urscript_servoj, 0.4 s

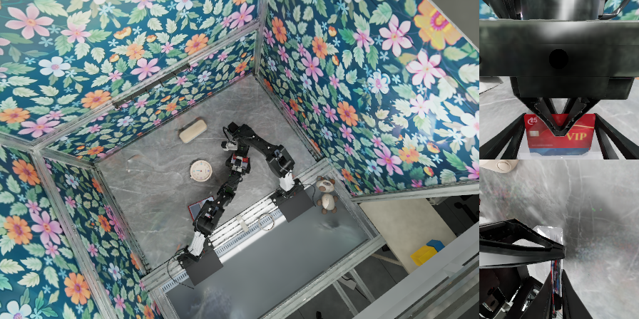R joints 12 110 84 -72 -18 -32, 306 -189 77, -22 26 -94, 64 -69 -34, 12. L joints -62 130 63 57 -14 -2, 300 -184 79, 66 -73 -18, -74 -67 -2, 95. Camera 51 -19 1388, 18 -12 -98, -54 -84 0
servoj([0.2167, 1.9262, 1.4685, -1.2580, -0.3062, -0.5560]) # right
rq_move(222) # right
servoj([-1.0802, 2.2650, 1.0998, 0.9881, -0.2518, -0.0316]) # left
rq_move(1) # left

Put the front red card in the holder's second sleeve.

servoj([0.2126, 1.9280, 1.4683, -1.2558, -0.3011, -0.5579]) # right
rq_move(234) # right
servoj([-1.0827, 2.2515, 1.0951, 1.0091, -0.2554, -0.0286]) # left
rq_move(26) # left
